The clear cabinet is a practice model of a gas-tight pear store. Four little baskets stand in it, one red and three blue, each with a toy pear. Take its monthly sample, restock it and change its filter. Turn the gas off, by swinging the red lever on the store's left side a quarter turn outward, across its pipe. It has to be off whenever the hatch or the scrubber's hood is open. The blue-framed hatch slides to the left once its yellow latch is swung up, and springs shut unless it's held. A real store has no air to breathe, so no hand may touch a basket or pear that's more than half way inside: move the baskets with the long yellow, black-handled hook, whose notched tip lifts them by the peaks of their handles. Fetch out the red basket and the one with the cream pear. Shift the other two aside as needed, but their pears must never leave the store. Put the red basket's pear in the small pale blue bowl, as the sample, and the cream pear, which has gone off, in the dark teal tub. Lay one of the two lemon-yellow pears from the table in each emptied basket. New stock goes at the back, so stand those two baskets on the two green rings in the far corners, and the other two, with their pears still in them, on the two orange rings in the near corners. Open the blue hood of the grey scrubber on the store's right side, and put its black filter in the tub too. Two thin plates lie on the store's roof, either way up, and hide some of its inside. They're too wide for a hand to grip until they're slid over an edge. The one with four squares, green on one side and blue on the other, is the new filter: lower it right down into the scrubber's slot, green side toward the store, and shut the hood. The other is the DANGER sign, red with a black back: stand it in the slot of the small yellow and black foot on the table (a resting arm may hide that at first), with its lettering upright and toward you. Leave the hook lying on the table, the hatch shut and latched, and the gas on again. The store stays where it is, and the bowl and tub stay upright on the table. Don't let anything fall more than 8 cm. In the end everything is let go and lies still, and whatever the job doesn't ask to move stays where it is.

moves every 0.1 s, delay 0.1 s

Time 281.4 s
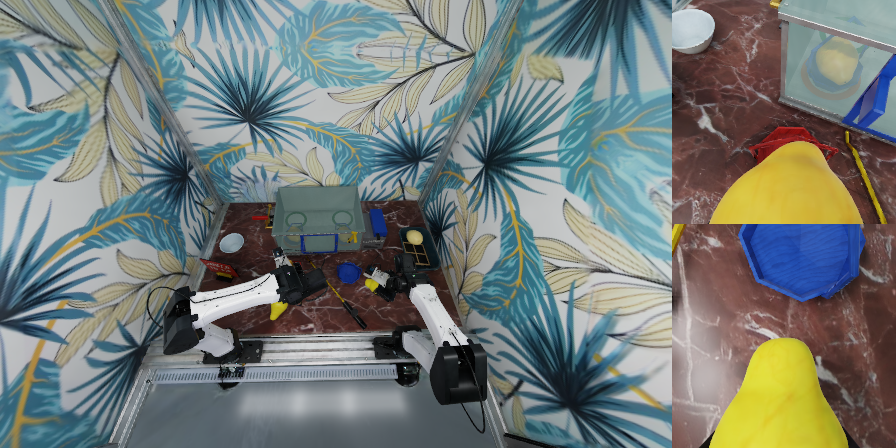C553 R546711328463588528551494586055 L456682335467563570589497545058

R491500501503520503490 L471497526496508500490
R491499505504521504490 L476498528497510498490
R491498506505521504490 L475498530498510498490
R495499507504517503490 L487498522499510498490
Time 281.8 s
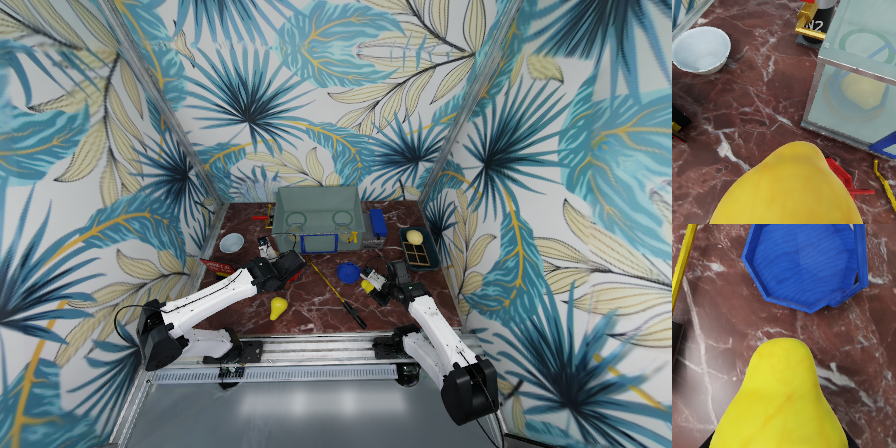C553 R541711326465586536562493578055 L442681342468565569590499544058

R495498508505518503490 L489496523499510498490
R494498509506518503490 L486497526499510498490
R490497507507519504490 L475497529499508497490
R495497509507517503490 L483495523501508497490
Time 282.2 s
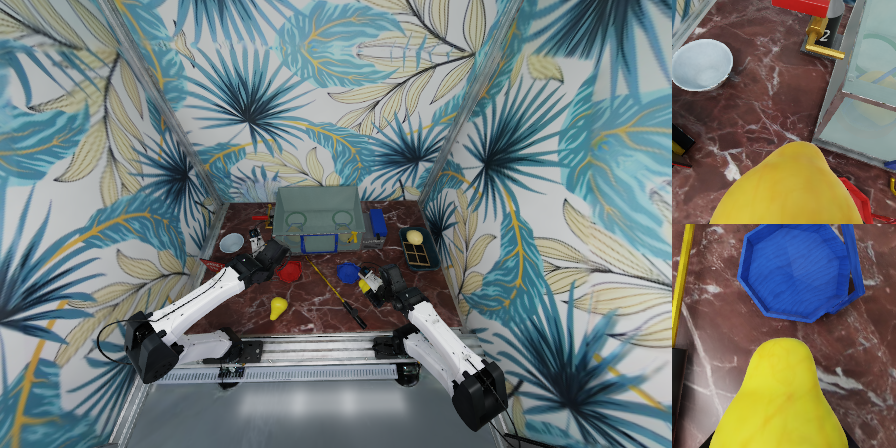C553 R538711325467584542571493570055 L433681349470567568591500540058

R496496510507518504490 L487494524502510497490
R495496510507519504490 L485495526501510497490
R491495508508520504490 L476495531501509497490
R494495508507517504490 L483494525502508498490
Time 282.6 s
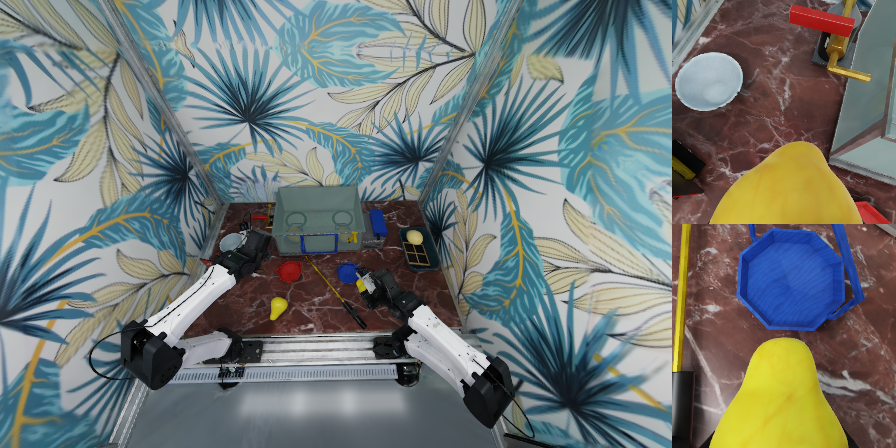C553 R535710324471582549579492561055 L424681355472569567592499539058

R496494510508519504490 L487493528502510498490
R496495510508520505490 L486492533502510498490
R493495508509521505490 L479491539503509498490
R495496509507518504490 L486486535505508497490
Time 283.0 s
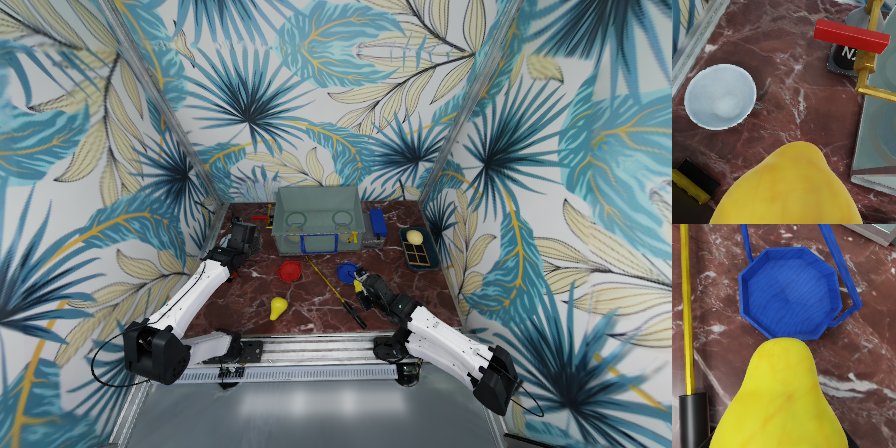C553 R531709324474579556586492551055 L414683361474572565593501536058

R497496509508519504490 L486483534506509497490
R496494510509520505490 L482483534506509498490
R491491508510520505490 L472484537505508498490
R493490510509518505490 L480485532505508499490
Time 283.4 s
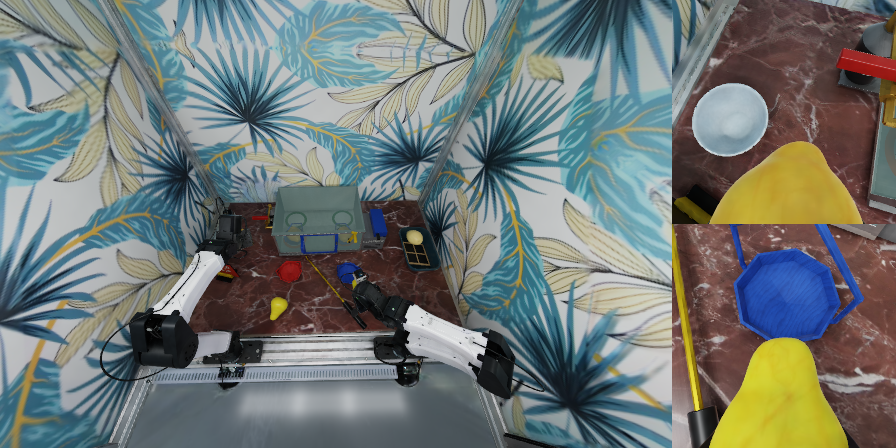C553 R529710323481577561592492540055 L406683368477573564594500534058

R493487511510519506490 L480486533505508499490
R492485511511519507490 L478487533506508499490
R488484509512519507490 L470488537506508499490
R492486509511517506490 L476488531506507499490
